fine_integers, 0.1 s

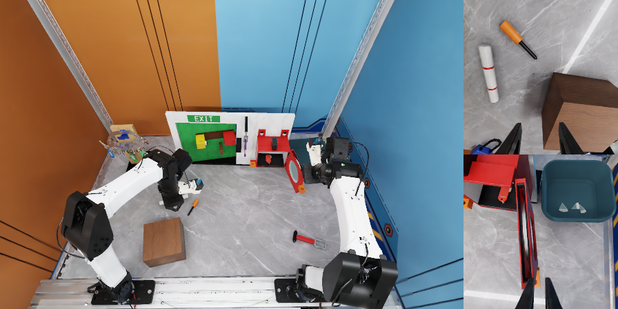R 336 -343 228, 58 6 -81, 10 -100 0, 12. L 265 153 131, -7 5 -100, -92 -39 4, 39. Camera -123 -69 888, 64 0 -77, -1 -100 -1
33592,-34300,22806,-29604,-1441,-9535,1246,26484,15256,13083,-26120,17340,1353,3931

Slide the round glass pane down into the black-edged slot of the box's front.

34335,-34256,19838,-29783,-1757,-8928,1207,29509,13148,11369,-28065,13563,1329,3994
